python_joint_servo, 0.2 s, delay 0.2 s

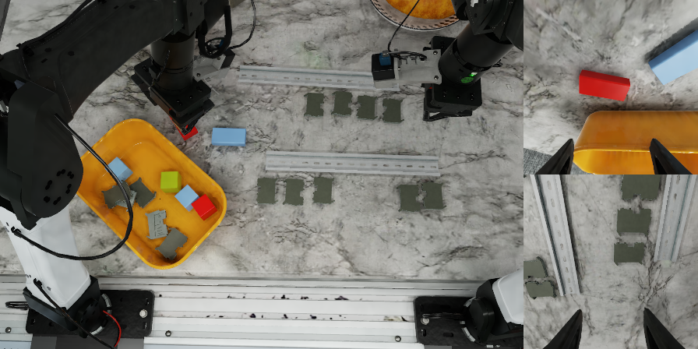R joints 10 102 81 -67 -7 -76, 325 -227 99, 1 11 -99, 100 -7 1, 54. L joints -25 118 97 -84 -7 18, 311 179 82, -17 23 -96, -70 -71 -5, 69. Camera 7 -6 712, 30 6 -95, 2 -100 -5
right.servo_j([0.167, 1.775, 1.415, -1.171, -0.121, -1.324])
right.gripper.move(0.054)
left.servo_j([-0.443, 2.061, 1.698, -1.458, -0.129, 0.308])
left.gripper.move(0.069)

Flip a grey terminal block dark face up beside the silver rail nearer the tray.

left.servo_j([-0.450, 1.792, 1.483, -1.464, -0.047, -0.073])
left.gripper.move(0.045)
